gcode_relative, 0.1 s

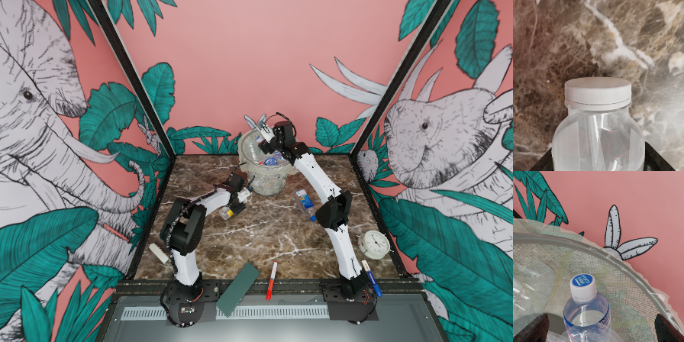R 593 8 290, 82 39 -42, 56 -71 43, 85. L 370 160 28, 30 -5 -95, -73 -65 -20, 62. Camera -101 61 890, 63 -1 -78, -1 -100 0

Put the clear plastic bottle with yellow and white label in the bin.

T1 G91 G1 X-6.2 Y-4.6 Z1.5 A-0.1 B1.0 C-0.1 S85.3
T2 G91 G1 X-0.6 Y0.1 Z7.0 A-0.2 B-0.4 C0.0 S52.4
